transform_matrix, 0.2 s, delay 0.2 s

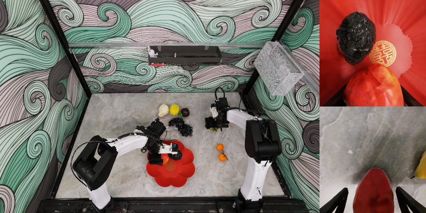R 450 -270 27, 34 3 -94, 8 -100 0, 83. L 237 53 50, -3 -34 -94, -100 3 3, 74. Camera -119 59 883, 64 0 -76, 0 -100 0
right matrix: 0.938 0.083 0.336 0.450 0.078 -0.997 0.028 -0.270 0.337 0.000 -0.941 0.027; gripper: 0.083
left matrix: -0.018 -0.999 -0.034 0.237 -0.938 0.028 -0.345 0.053 0.345 0.026 -0.938 0.050; gripper: 0.074

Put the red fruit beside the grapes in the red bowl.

right matrix: 0.939 0.086 0.332 0.450 0.080 -0.996 0.032 -0.270 0.334 -0.004 -0.943 0.024; gripper: 0.084
left matrix: -0.040 -0.999 -0.005 0.243 -0.940 0.039 -0.338 0.053 0.338 -0.009 -0.941 0.041; gripper: 0.033
